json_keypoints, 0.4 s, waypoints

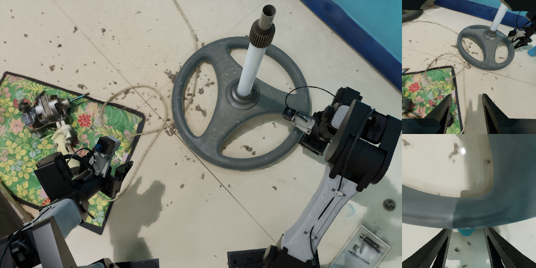R 331 -367 14, 8 10 -99, 81 -59 1, 58. L 283 159 186, 55 -55 -63, -62 -77 13, 55. Camera 107 -25 1145, 23 -2 -97, -9 -100 0
{"right": {"points": [322.0, -378.2, 133.1, 299.8, -343.9, 13.7, 363.1, -389.6, 14.3]}, "left": {"points": [216.4, 224.6, 261.8, 259.7, 130.0, 191.3, 305.9, 187.8, 181.5]}}

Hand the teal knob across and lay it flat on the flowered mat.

{"right": {"points": [323.1, -374.5, 135.0, 300.7, -339.3, 15.8, 364.4, -385.1, 16.2]}, "left": {"points": [227.7, 183.4, 261.0, 256.0, 75.0, 203.7, 319.4, 116.9, 206.2]}}
